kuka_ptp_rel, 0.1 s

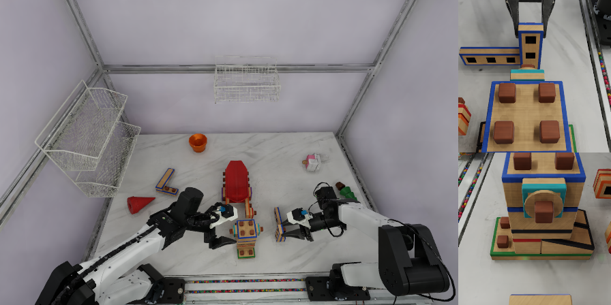R joints 3 78 32 -43 -64 -89, 169 -139 101, -5 90 -43, 100 6 0, 30. L joints -36 60 32 -13 41 29, 159 45 155, 4 -86 -51, -100 -6 1, 87. Camera -127 62 878, 65 -1 -76, -2 -100 0

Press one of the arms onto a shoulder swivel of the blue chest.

R: PTP_REL {A1 0.02, A2 -0.21, A3 -0.12, A4 0.23, A5 0.06, A6 0.06}
R: GRIP(0.0)
L: PTP_REL {A1 -0.96, A2 1.45, A3 -0.43, A4 2.13, A5 -0.65, A6 -0.71}
L: GRIP(87.4)
